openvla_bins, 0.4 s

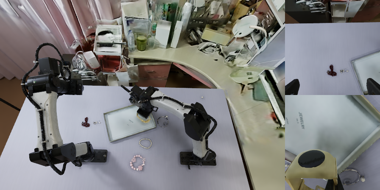R 19 111 930, -4 46 89, 56 -72 40, 2. L -345 -35 758, -2 1 100, 100 3 2, 94. Camera 967, 1 -48 -88

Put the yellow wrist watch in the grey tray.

132 141 152 128 128 128 0 128 128 128 128 128 128 255
